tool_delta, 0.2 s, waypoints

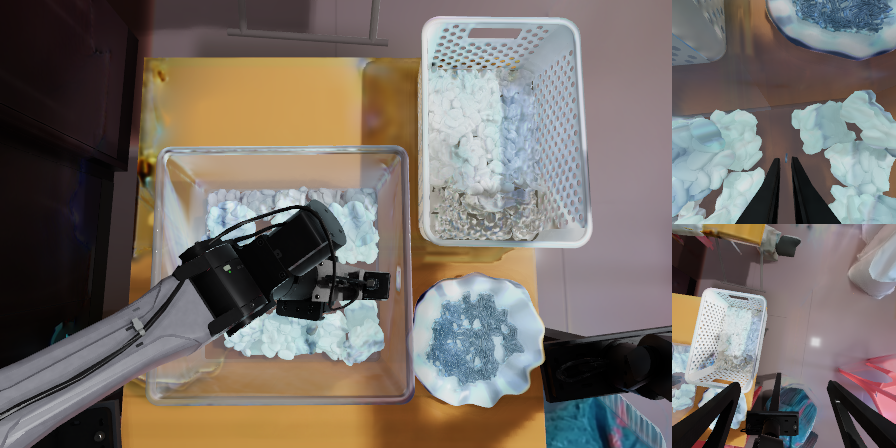R 400 332 166, -7 88 47, 99 0 14, 92. L -5 623 1, 47 88 -5, -10 0 -100, 14. Camera 651, 0 99 13, 100 0 0

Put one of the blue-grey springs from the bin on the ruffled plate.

R500500500 L492500508501499500501
